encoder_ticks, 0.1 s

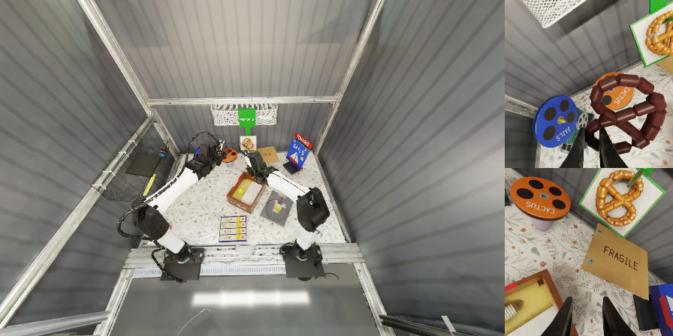R joints 33 100 79 -15 18 -16, 448 -68 221, 81 18 -56, 45 -81 38, 30. L joints -28 95 88 -22 -24 17, 467 139 310, 89 -1 -45, -23 -87 -44, 14. Camera -135 -67 901, 63 1 -78, -2 -100 -2
2423,3181,2942,1881,2249,1862,30,1733,3124,3046,1792,1773,2237,14

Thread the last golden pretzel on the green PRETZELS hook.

2407,3117,2873,1854,2195,1828,30,1700,3167,3097,1776,1749,2185,0
